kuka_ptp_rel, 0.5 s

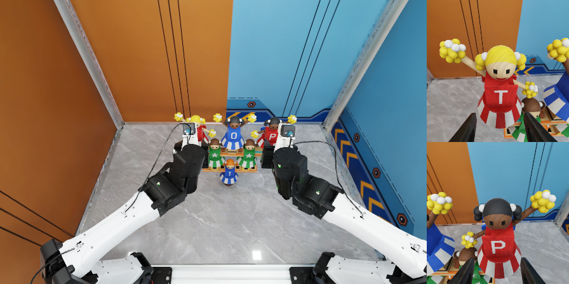R joints 47 68 65 -15 47 16, 327 -134 347, 98 -3 -21, -4 -100 -3, 53. L joints -46 69 66 -16 -42 -14, 332 124 343, 97 -4 -25, -5 -100 0, 53. Camera -122 63 883, 64 0 -77, 0 -100 0

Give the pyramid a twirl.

R: PTP_REL {A1 0.17, A2 -0.12, A3 0.24, A4 -0.26, A5 0.12, A6 -0.08}
R: GRIP(54.2)
L: PTP_REL {A1 -0.19, A2 -0.02, A3 0.17, A4 -0.11, A5 -0.11, A6 -0.08}
L: GRIP(54.4)
